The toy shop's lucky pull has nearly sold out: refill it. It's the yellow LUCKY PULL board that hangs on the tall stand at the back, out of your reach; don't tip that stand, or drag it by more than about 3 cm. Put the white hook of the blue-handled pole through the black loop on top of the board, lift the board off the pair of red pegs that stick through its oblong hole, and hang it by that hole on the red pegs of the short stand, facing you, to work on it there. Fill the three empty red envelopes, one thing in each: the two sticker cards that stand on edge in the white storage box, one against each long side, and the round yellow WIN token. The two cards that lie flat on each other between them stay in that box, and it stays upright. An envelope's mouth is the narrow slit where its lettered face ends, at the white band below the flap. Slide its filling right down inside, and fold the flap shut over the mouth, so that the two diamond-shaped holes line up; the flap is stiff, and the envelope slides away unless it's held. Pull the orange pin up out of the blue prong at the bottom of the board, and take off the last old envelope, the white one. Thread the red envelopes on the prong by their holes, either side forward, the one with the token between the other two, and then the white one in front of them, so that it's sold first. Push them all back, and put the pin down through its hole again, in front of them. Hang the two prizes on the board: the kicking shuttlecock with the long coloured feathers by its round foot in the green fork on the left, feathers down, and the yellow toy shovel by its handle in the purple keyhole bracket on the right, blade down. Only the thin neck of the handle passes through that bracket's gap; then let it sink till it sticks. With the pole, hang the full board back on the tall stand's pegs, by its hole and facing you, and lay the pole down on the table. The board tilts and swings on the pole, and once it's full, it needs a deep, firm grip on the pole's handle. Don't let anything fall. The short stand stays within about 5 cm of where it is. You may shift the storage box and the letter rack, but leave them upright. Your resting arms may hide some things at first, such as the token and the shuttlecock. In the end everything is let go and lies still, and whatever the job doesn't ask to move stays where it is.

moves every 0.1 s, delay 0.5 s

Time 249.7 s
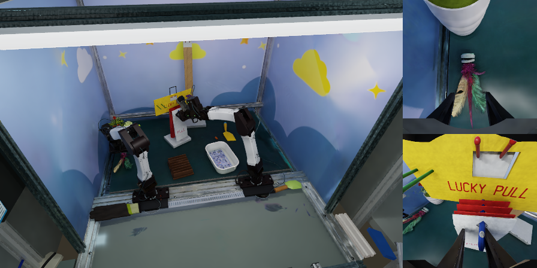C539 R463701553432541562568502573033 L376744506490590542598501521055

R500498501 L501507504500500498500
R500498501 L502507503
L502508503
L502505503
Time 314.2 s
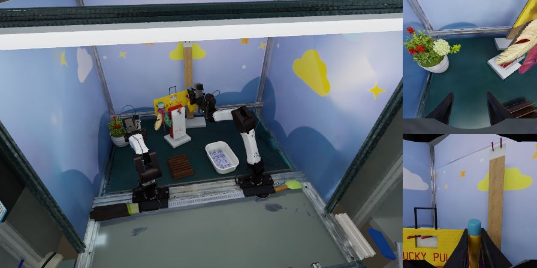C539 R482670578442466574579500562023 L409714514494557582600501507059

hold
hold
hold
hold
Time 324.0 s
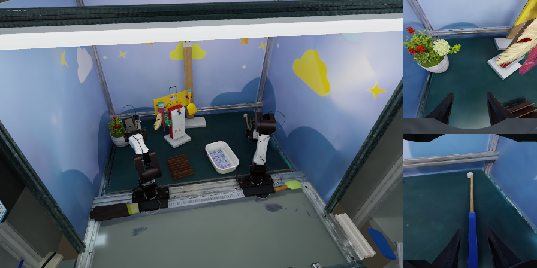C539 R589749567504547588600500495046 L408714514494557582600501507059

R498516499
R497517498497499501500
R498517498497499501500
R498517498497499501500
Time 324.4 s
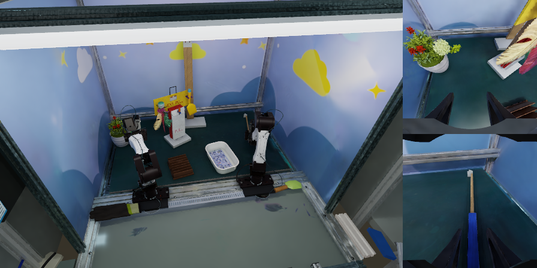C539 R590755570505544589600500495046 L408714514494557582600501507059

R498517498497499501500
R498515498497499501500
R498512499
R498509499
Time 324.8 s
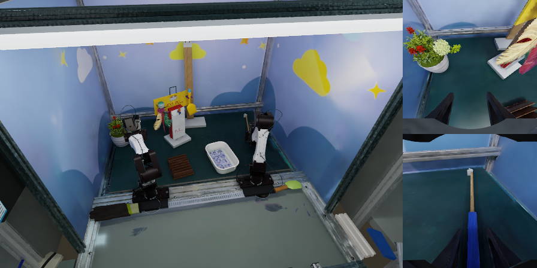C539 R590757570505544589600500495046 L408714514494557582600501507059

R498508499
R498508499
R498508499
R498508500
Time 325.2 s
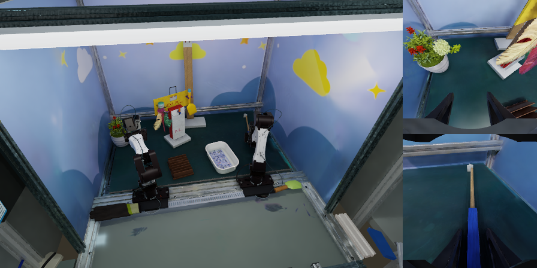C539 R590760570505546589600500495046 L408714514494557582600501507059

R499507499
R499503500
hold
hold
hold
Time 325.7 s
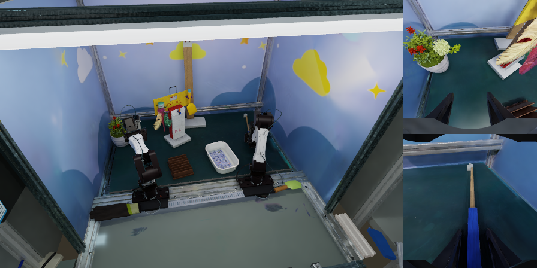C539 R590761570504547588600500495046 L408714514494557582600501507059

hold
hold
hold
R500500500500500500460
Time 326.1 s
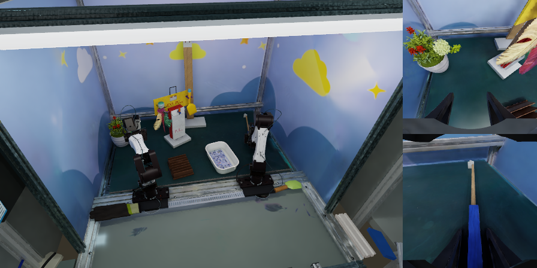C539 R589762570503547588600501496046 L408714514494557582600501507059

R500501500500500500460
R500501500500500500475
R500500500500500500483
R500500500500500500483
R500500500500500500483
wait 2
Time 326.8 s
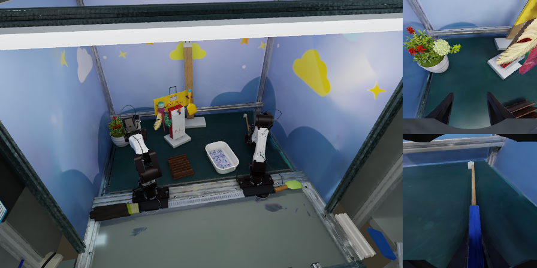C539 R589762570503547588600501496018 L408714514494557582600501507059

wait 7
R500490500
R500479500
R500463499
R500450500
R494448494500499503490
R487455485497497507490
R478471473493494513490
R472481468491492517490
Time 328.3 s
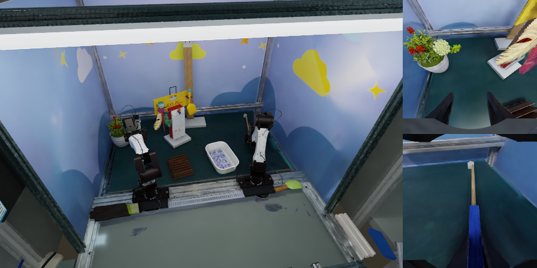C539 R589760570503548588600501496018 L408714514494557582600501507059

R472489469491492517490
R470492467491492518490
R468492464491491519490
R470493466491492518490
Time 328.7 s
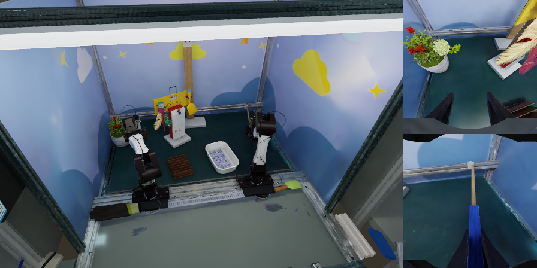C539 R588742569501543590600503497018 L408714514494557582600501507059

R468490465492491519490
R466490464492490520490
R467491466492491518490
R466489465492490519490
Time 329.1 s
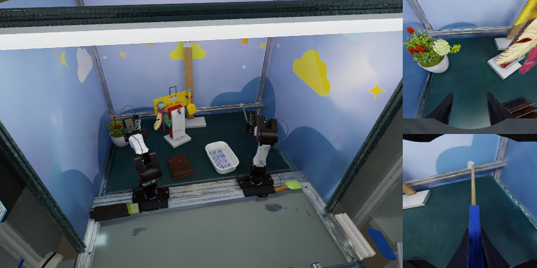C539 R582734562489546588598517504018 L408714514494557582600501507059

R466489464491490519490
R469490466492491518490
R468487465492491519490
R467486465492490519490
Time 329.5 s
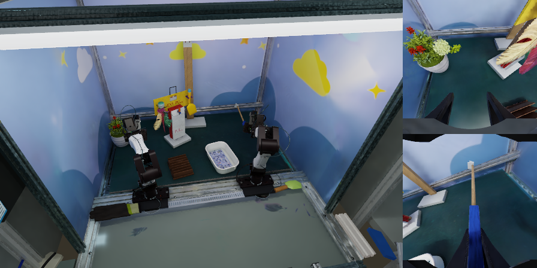C539 R575728555477546586595531509018 L408714514494557582600501507059

R469487467492491518490
R468485466493491518490
R468483466493490519490
R471484468493491518490
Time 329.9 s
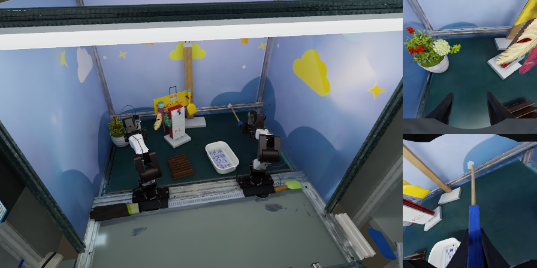C539 R566722545461543581586548517018 L408714514494557582600501507059

R471484467493491518490
R470484466492491519490
R472485468493491517490
R473484468493492518490
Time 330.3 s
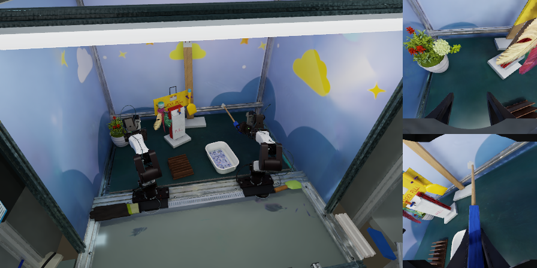C539 R558717538449539577577560521018 L408714514494557582600501507059

R473485468492492518490
R475487470492492517490
R473483468492492519490
R470479466492491521490
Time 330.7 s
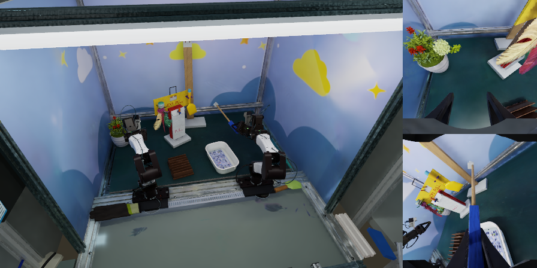C539 R549708528435530570562574526018 L408714514494557582600501507059

R467472463493491524490
R468467465494493525490
R471465468494495526490
R473463470494497526490
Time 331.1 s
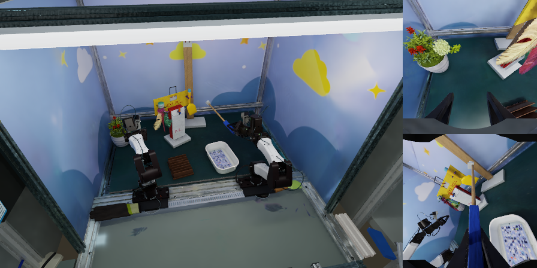C539 R540702518424520562546584529018 L408714514494557582600501507059

R475461473494498527490
R476459475495500528490
R478464488495502526490
R479469499495504523490
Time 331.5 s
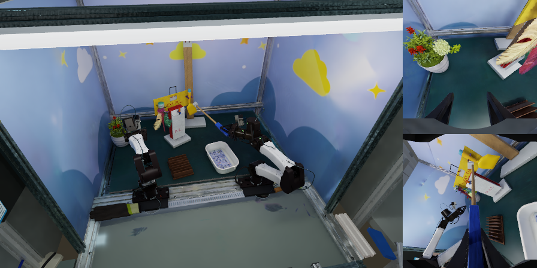C539 R527695504412508547523593528018 L408714514494557582600501507059

R484477518497506517490
R487482526499506514490
R494484519501504511490
R495485516502502510490
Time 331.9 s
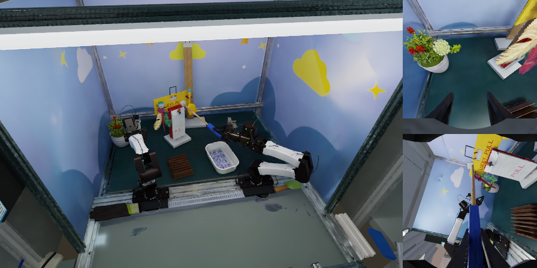C539 R515686490406491534499597523018 L408714514494557582600501507059

R495486511503500508490
R495486511503499508490
R496486508503499507490
R496486505503498506490
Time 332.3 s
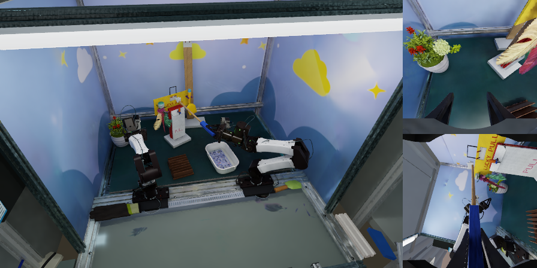C539 R507685495409485538491598518018 L408714514494557582600501507059

R498482503504498507490
R498481503504499507490
R498481503504499507490
R498480503504499507490
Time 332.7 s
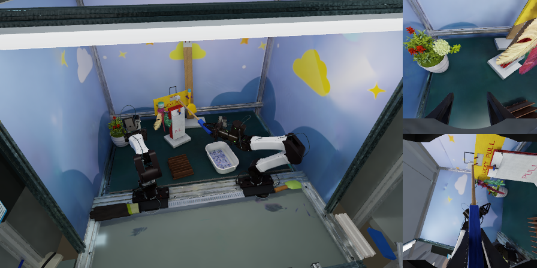C539 R503687501410484541490598517018 L408714514494557582600501507059

R499481504503500506490
R500481502503500506490
R502481500503500506490
R503482499503500506490
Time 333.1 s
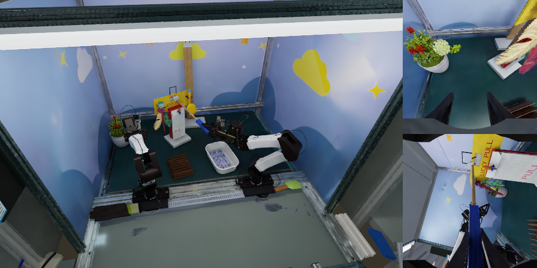C539 R501688503410484540490598517018 L408714514494557582600501507059

R503483499503500505490
R503484498503500505490
R503484498503500504490
R503486499502500504490
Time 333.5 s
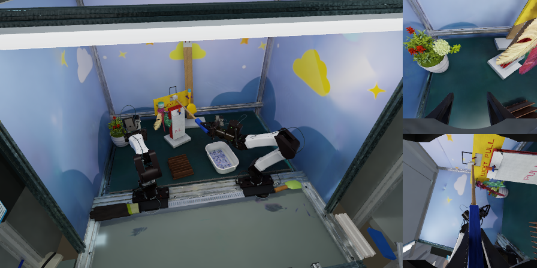C539 R500688505410483539489598517018 L408714514494557582600501507059

R503489499502500503490
R502493499
R501497499
R501499499
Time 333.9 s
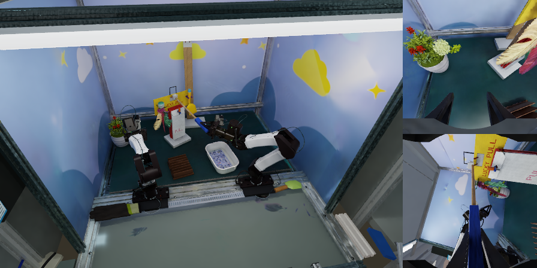C539 R500687505410481539487598518018 L408714514494557582600501507059

hold
hold
R499502500
R499503500
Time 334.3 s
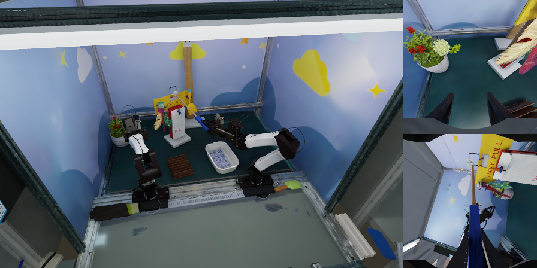C539 R500684505411478539484597520018 L408714514494557582600501507059

R499503500
R499503500
R502503501
R504505502499499499490
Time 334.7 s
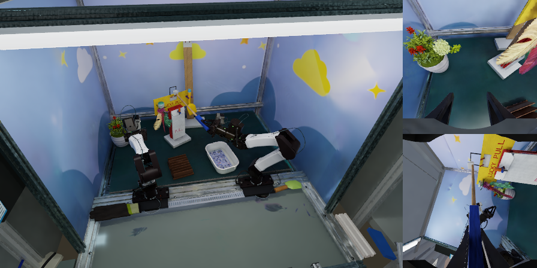C539 R501683505411477539484597520018 L408714514494557582600501507059

R503503506
R502501509500500500490
R497502509
R493502509
R491499510
R491497511
R492495511
R493495510
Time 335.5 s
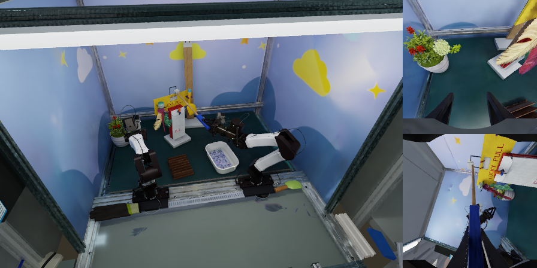C539 R502683507411477539484597521018 L408714514494557582600501507059

R494495508
R495496508
R495498508500500501490
R495499508
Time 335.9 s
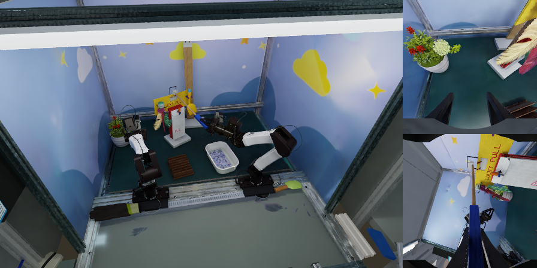C539 R499684510410479539485597520018 L408714514494557582600501507059

R495499507
R497499505
R499499503
R500499502
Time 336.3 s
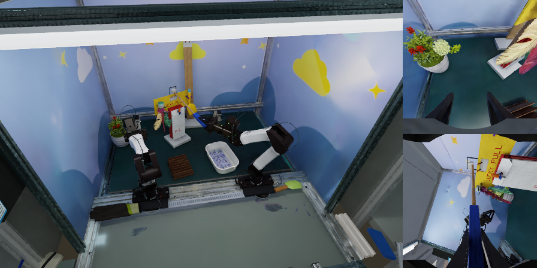C539 R497684513411478539485597520018 L408714514494557582600501507059

R500499502
hold
hold
hold
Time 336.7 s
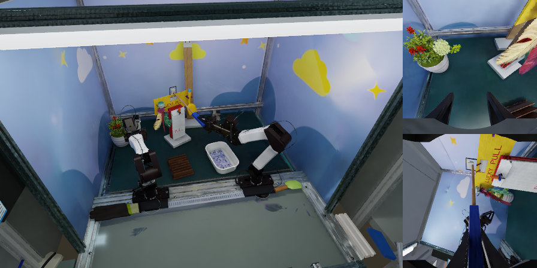C539 R495684515411478539485597520018 L408714514494557582600501507059

hold
hold
hold
hold
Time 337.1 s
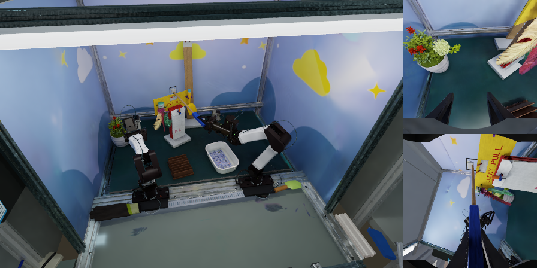C539 R496684515411478539484597520018 L408714514494557582600501507059

hold
hold
hold
R500498500499500498490
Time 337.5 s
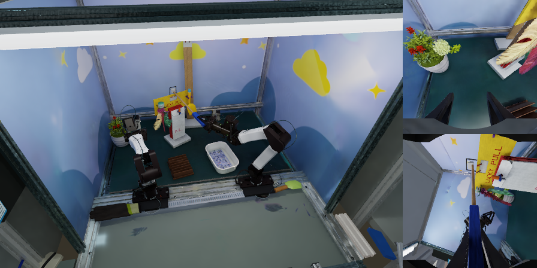C539 R495684515411477539484597520018 L408714514494557582600501507059

R501496499498500498490
R502493499497500498490
R503493499497500498490
R503491499497500498490
R502490500498500497490
R502489499498500497490
R502487499
R502483498500500499490
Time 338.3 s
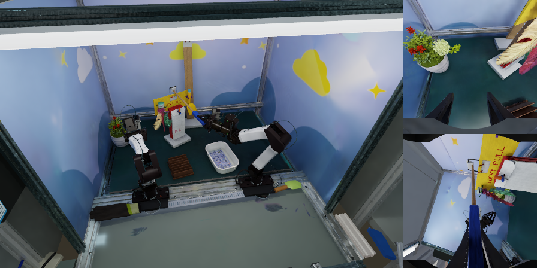C539 R495682515411477539484597520018 L408714514494557582600501507059

R502477498501500501490
R503480498502500502490
R504483497503500503490
R505485496504501503490
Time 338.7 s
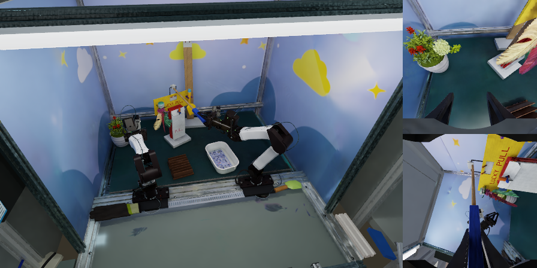C539 R496677516411479539485597518018 L408714514494557582600501507059

R504485496504501503490
R504485496504501503490
R504485496504500503490
R504485496504500503490
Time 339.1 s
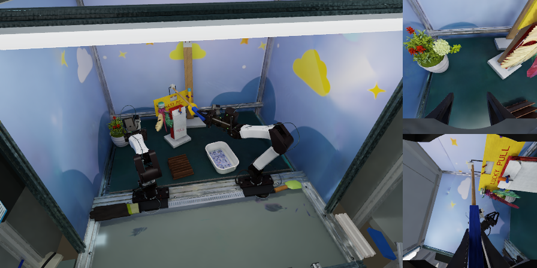C539 R495675516410481540487598516018 L408714514494557582600501507059

R503486496504500503490
R503487497504500503490
R503487498504500503490
R502488498504500503490
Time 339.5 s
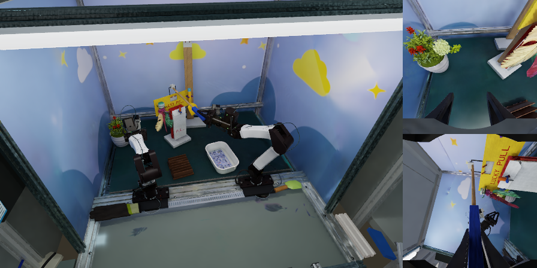C539 R495675516410481540487598515018 L408714514494557582600501507059

R502488498504500503490
R502489498504501503490
R502490498504501503490
R502492499503500502490
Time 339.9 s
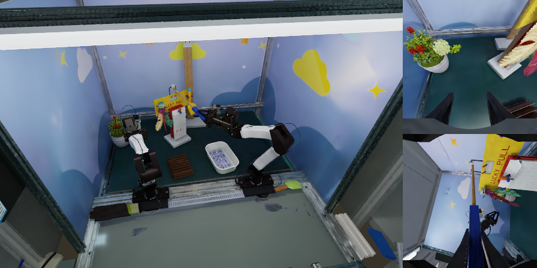C539 R496675516410482540487598515018 L408714514494557582600501507059

R502494500503501502490
R501495500
R500498499
hold
